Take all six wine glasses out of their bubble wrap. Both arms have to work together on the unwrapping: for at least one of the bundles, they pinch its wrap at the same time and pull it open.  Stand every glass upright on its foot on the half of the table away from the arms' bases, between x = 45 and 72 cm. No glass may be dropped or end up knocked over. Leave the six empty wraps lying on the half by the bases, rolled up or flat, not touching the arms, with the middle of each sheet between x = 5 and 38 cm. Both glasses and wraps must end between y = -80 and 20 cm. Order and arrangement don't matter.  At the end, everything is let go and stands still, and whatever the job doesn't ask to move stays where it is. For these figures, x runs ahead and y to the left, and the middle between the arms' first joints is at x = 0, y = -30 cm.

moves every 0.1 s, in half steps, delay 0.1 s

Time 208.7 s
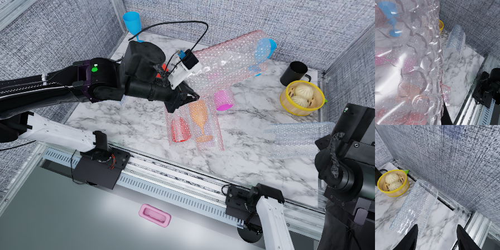C563 R602597284577557530536501407050 L511603325583553517533479408001

R499416492514476485500 L561486453508534498500
R488412502512472479500 L561486453507534496500
R478406511511466475500 L564484452509536495500
R476390504512470473500 L577482444511540494500
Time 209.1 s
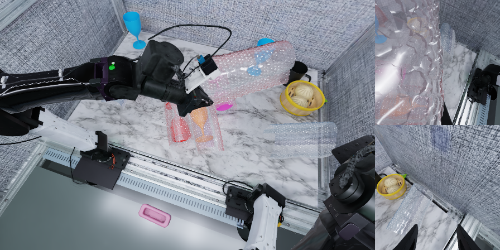C563 R602588277578554532538500408050 L521602320584554507520481404001

R481408500511478475500 L560486451508534493500
R484438516509476482500 L559490449508534493500
R490470528505476490500 L564490446508538493500
R495476529506478492500 L579488439510542493500
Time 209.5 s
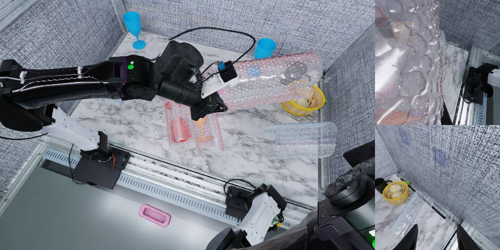C563 R600578274581546536541499409050 L530601314585553497507485401001

R497474524507482489500 L582500436510544493500
R499472523507484489500 L580510434511544494500
R500472521507486489500 L580514434511544494500
R500472521509486489500 L555508449506534494500
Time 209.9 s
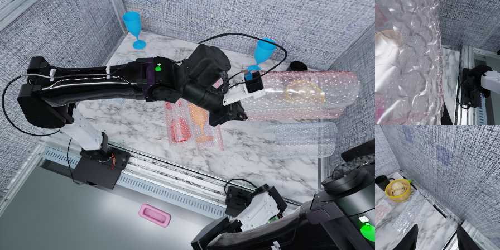C563 R599578275580547538543499410050 L544602307583553485490489401001

R502472518509488489500 L550518454506534494500
R502472518507488489500 L554526459507534496500
R502472518507488489500 L574532457508538493500
R500472519507488489500 L555530461507530496500
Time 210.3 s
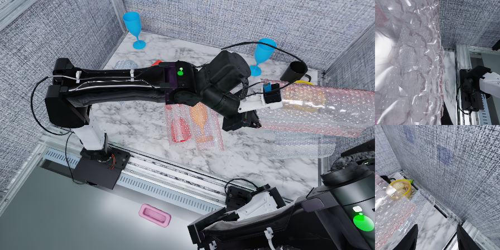C563 R599579275579547538544500410050 L553605303582553477477492403001

R502470518506488487500 L549542470506530498500
R502470518506490487500 L549544476505530496500
R503470516506490487500 L563548482507530496500
R505470515506492487500 L544548482504526499500
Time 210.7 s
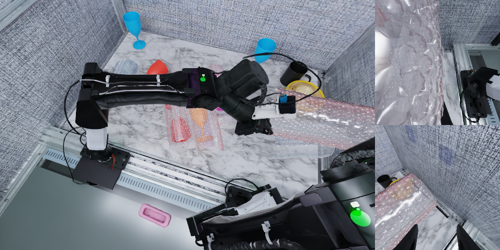C563 R599579276579548540545500411050 L562611300579554470467496406001

R504470513506492487500 L536560488504522501500
R504470513506492487500 L528566495504520501500
R504470513506494487500 L534570500504520501500
R504470513506492487500 L524586496505516503500
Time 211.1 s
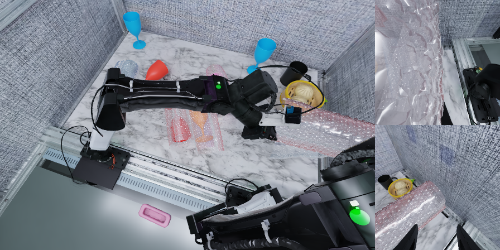C563 R599579276578548540545500411050 L568621300575556466460498408001

R504470513506492487500 L512592492503514503500
R504470513506494487500 L501596483504512505500
R504470513506492487500 L499574484503510503500
R504470513506492487500 L497582478501510504500
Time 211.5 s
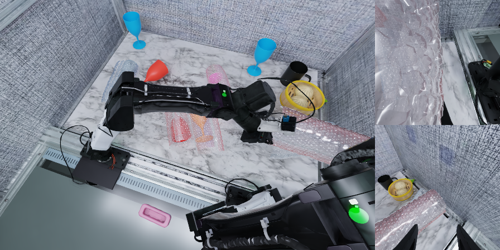C563 R599579276578547540545500411050 L570632300572559465458498409001

R504470513506494487500 L495592477503508503500
R504470513506492487500 L491604471504508505500
R504470513506492487500 L488608462504506505500
R504470513506494487500 L487602458503506503500
